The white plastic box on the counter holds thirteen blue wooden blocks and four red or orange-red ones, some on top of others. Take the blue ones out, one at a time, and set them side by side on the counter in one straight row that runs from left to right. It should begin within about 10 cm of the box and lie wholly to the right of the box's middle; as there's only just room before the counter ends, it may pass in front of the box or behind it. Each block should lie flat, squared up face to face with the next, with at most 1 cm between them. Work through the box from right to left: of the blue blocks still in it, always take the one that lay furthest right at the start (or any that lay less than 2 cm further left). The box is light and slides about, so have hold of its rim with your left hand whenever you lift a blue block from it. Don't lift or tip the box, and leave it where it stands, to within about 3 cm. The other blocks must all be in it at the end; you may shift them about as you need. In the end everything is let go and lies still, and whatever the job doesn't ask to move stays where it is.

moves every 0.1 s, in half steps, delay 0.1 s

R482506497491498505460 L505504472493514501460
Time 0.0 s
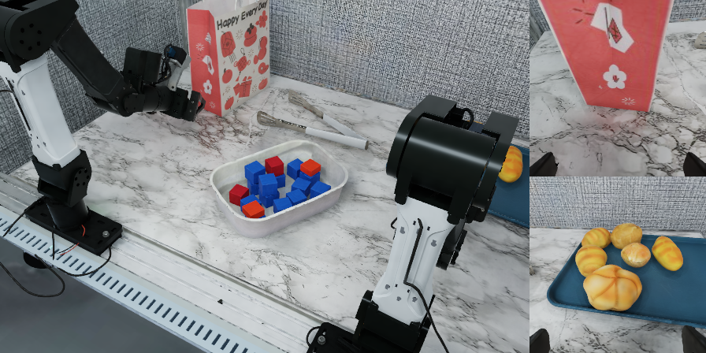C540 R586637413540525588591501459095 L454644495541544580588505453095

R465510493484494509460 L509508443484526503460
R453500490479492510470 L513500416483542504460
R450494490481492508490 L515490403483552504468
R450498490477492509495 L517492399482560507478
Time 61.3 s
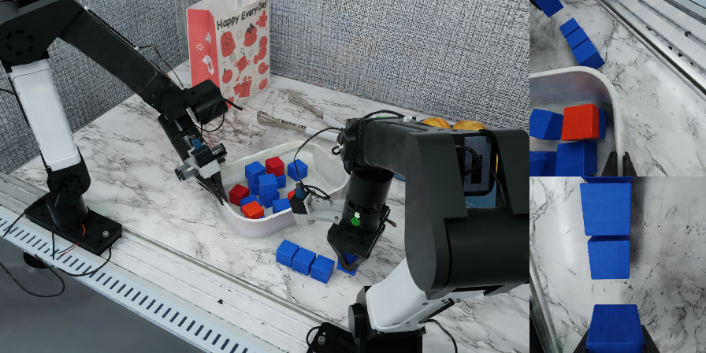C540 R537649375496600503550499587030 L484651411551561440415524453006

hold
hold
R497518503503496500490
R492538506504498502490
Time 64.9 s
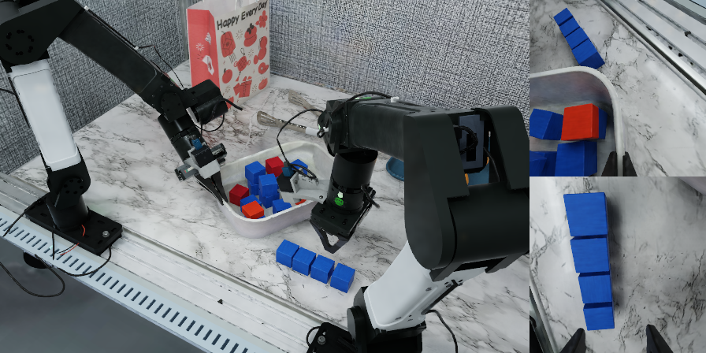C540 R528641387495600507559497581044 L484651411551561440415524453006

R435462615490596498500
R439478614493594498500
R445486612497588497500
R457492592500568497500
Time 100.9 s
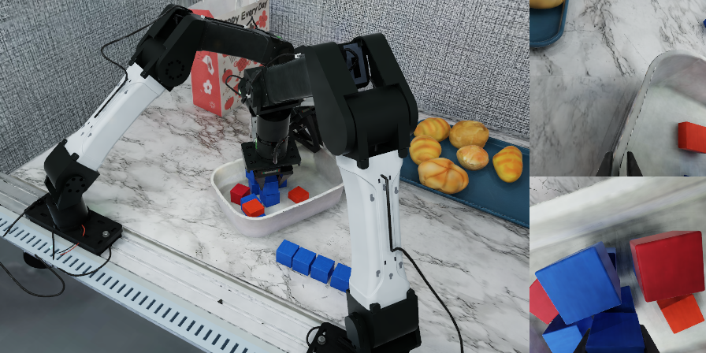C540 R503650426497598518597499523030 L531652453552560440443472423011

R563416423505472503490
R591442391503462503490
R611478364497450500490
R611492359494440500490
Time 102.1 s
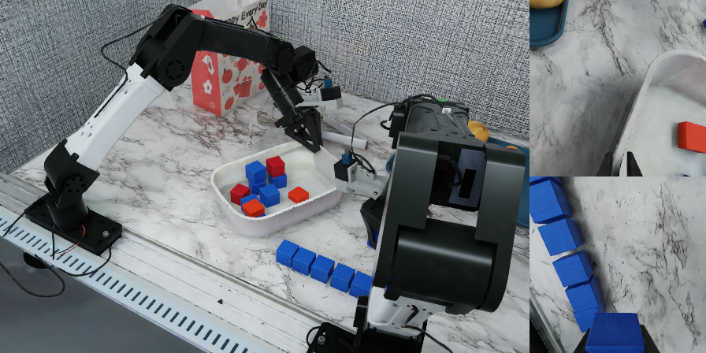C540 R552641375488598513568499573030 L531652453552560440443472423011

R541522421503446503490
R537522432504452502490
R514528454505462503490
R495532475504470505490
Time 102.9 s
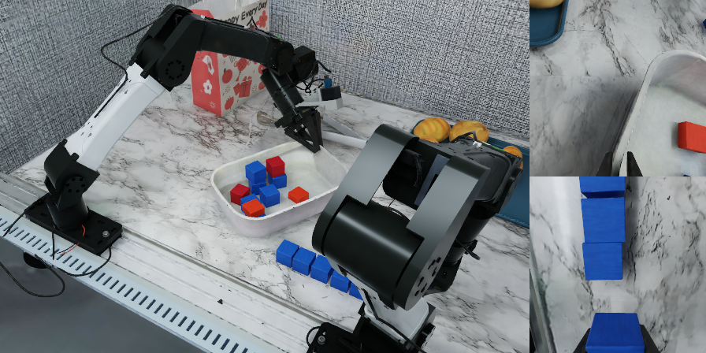C540 R560650362485598509550500586030 L531652453552560440443472423011

R490500501504494505490
R489498499502496506490
R487498498502496506490
R487498498502496506490
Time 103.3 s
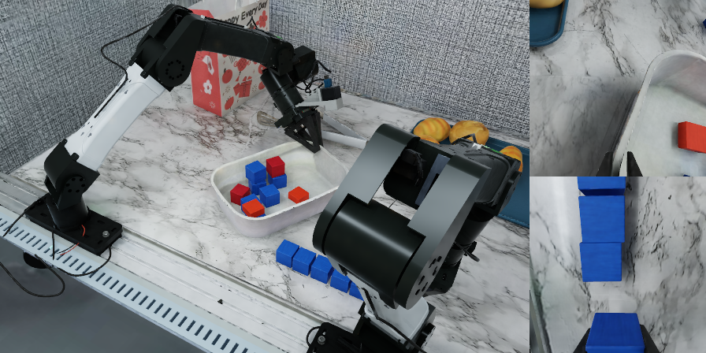C540 R560650362485598510550499587030 L531652453552560440443472423011

R487498498502496506490
R489498496501498504490
R490498495
R493500495
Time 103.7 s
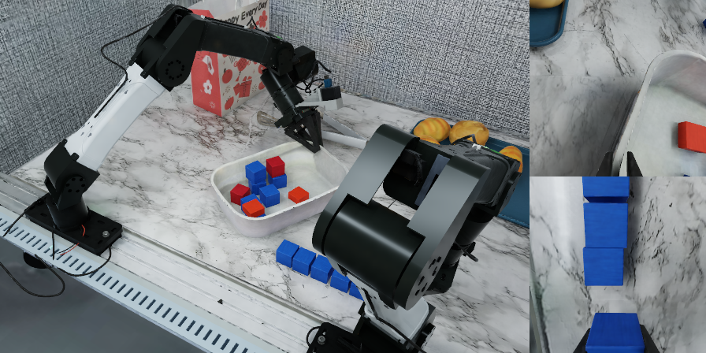C540 R559650362484598511548499588030 L531652453552560440443472423011

R495500497
hold
hold
hold
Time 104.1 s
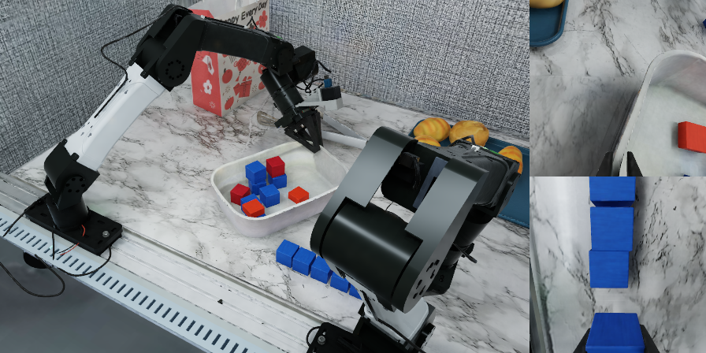C540 R558650362483598510548499588030 L531652453552560440443472423011

hold
R500518503
R498538507503500497490
R494550508
R493552514503502497490
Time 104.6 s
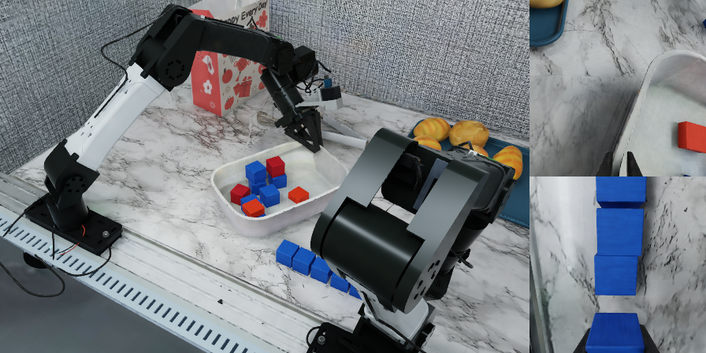C540 R556654360482598509547501588030 L531652453552560440443472423011

R501540517505504496490
R506532519505504496490
R509522516505504496490
R507518515
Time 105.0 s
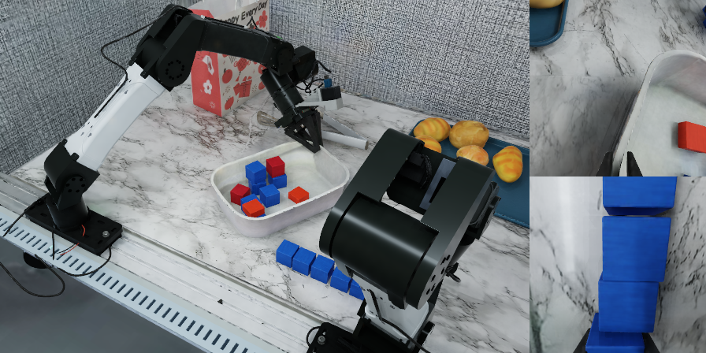C540 R555660361482598509547501588030 L531652453552560440443472423011

R508512512
R506508510
R505504509
R504504507
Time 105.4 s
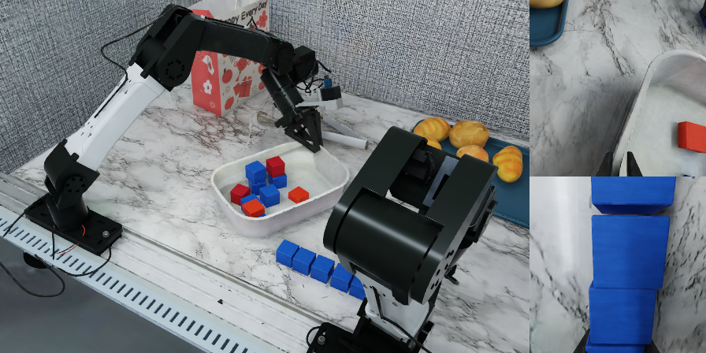C540 R555661361482598510547500588030 L531652453552560440443472423011

R504504507
R504504507
R504504507
R505504506
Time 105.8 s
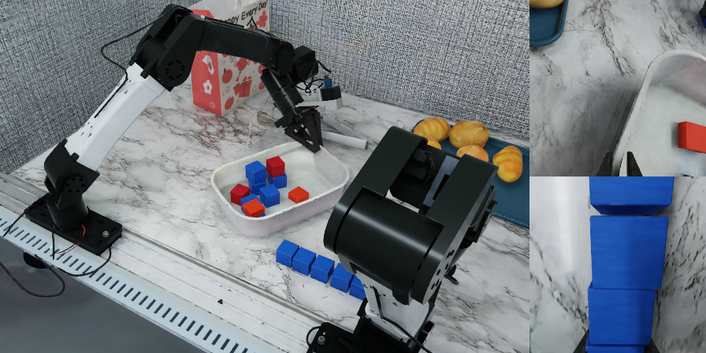C540 R555661361482598510548500588030 L531652453552560440443472423011

R505502506
R505502506
R505502506
R505502506
R505502506
R505502506502500499515
R505502506502500499515
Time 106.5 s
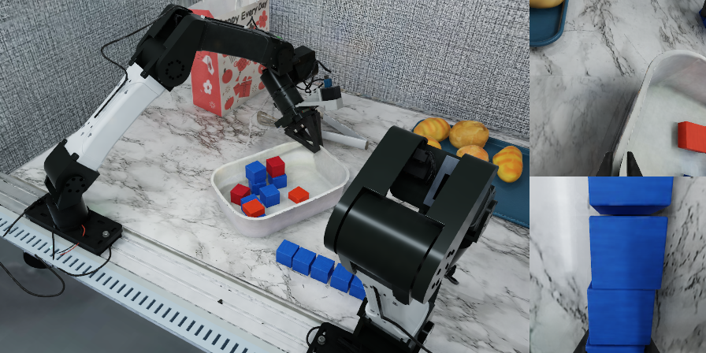C540 R555661361482598510548500588032 L531652453552560440443472423011

R505502506502500499512
hold
hold
hold
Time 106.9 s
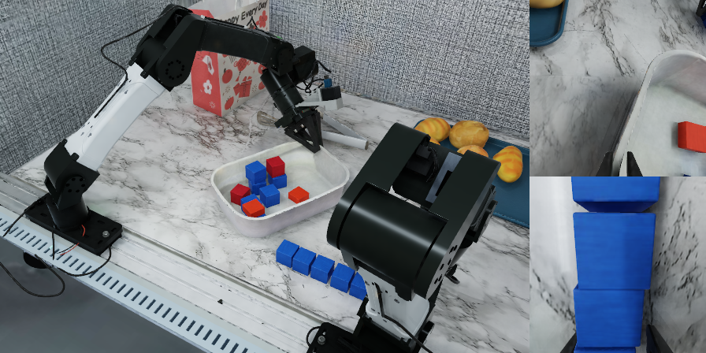C540 R556662362483598511548499588044 L531652453552560440443472423011

R491476489495500504500
R486454483492500506500
R487420503497504503500
R489398525502506496500
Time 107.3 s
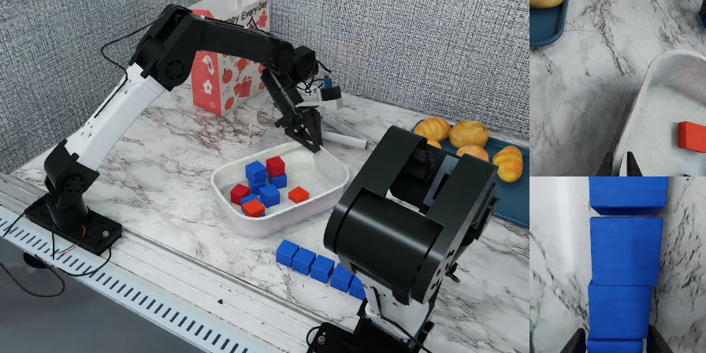C540 R555659362482598509548500588044 L531652453552560440443472423011

R472410545500512497500
R453432550496518498500
R442456555492526499500
R442466562490534498500
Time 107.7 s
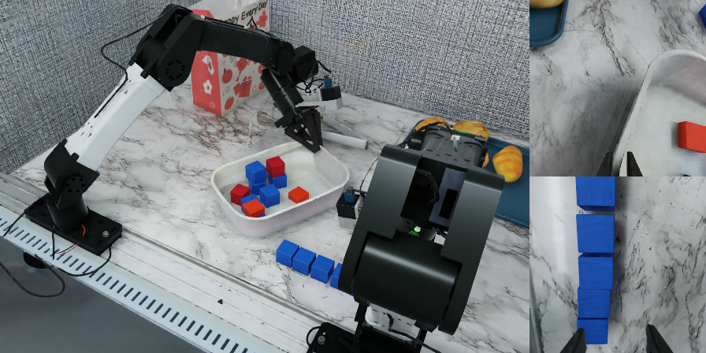C540 R548645372484598512547497588044 L531652453552560440443472423011

R441464582492546494500
R437460598492552491500
R428458619495558488500
R424460630497562487500
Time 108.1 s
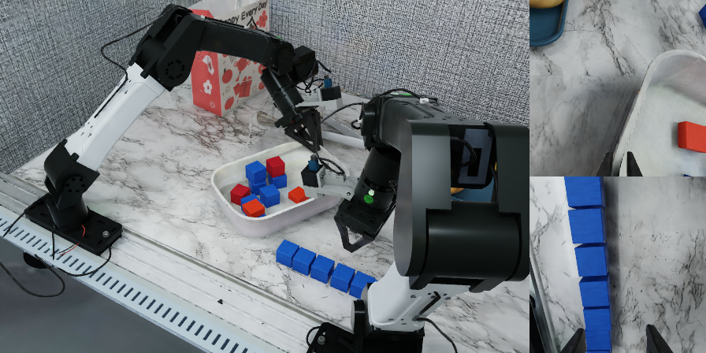C540 R536641382486599506556502583044 L531652453552560440443472423011

R422468631498564488500
R423474628500562487500
R430482622498556488500
R434486614498550488500
